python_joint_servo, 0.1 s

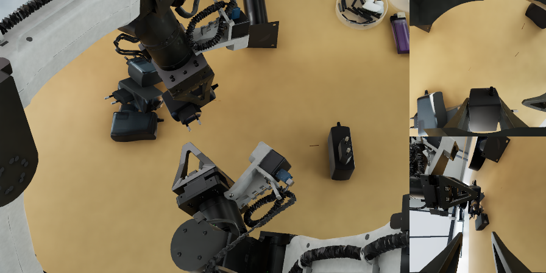R joints 79 112 45 40 56 94, 216 78 93, 91 34 -25, -11 -37 -92, 48. L joints -28 118 97 -68 16 34, 332 84 91, -11 -26 -96, -87 -45 22, 43. Camera -4 0 701, 38 10 -92, 3 -99 -10
right.servo_j([1.385, 1.952, 0.790, 0.701, 0.979, 1.644])
right.gripper.move(0.048)
left.servo_j([-0.483, 2.057, 1.693, -1.186, 0.280, 0.590])
left.gripper.move(0.043)

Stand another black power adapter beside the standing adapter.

right.servo_j([1.360, 1.974, 0.816, 0.718, 1.019, 1.643])
left.servo_j([-0.487, 2.063, 1.702, -1.192, 0.336, 0.578])
left.gripper.move(0.039)
